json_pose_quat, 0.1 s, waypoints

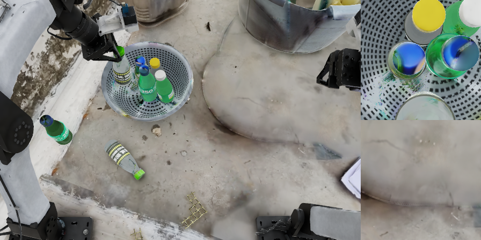R 275 -330 290, 34 7 -94, -8 -99 -11, 62. L 418 152 196, 12 -43 -90, -97 -26 -1, 29. Camera -19 -6 742, 41 -1 -91, -1 -100 1
{"right": {"position": [0.275, -0.330, 0.290], "rotation": [0.045, -0.983, 0.051, -0.173], "gripper": 0.062}, "left": {"position": [0.418, 0.152, 0.196], "rotation": [0.136, 0.772, -0.593, 0.183], "gripper": 0.029}}

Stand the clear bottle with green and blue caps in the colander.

{"right": {"position": [0.275, -0.344, 0.302], "rotation": [0.017, -0.977, 0.024, -0.212], "gripper": 0.061}, "left": {"position": [0.417, 0.151, 0.196], "rotation": [0.137, 0.772, -0.591, 0.188], "gripper": 0.024}}
